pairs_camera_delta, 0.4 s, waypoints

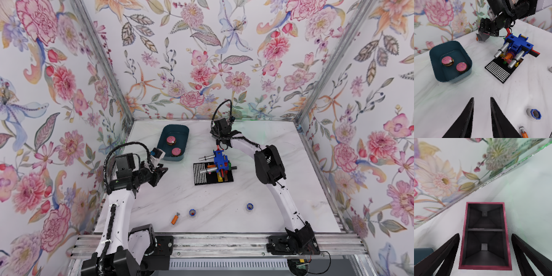R 87 -37 1094, -3 -19 98, 85 50 13, 85. L -195 134 786, 51 -13 85, 78 49 -39, 28. Camera 882, 1 -63 -77

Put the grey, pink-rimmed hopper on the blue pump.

R: position x=+5 y=-10 z=+9 rotation rx=+0.2 ry=+0.3 rz=-0.1 grip=+1 | L: position x=+0 y=+0 z=+0 rotation rx=-0.1 ry=-0.1 rz=+0.0 grip=+1
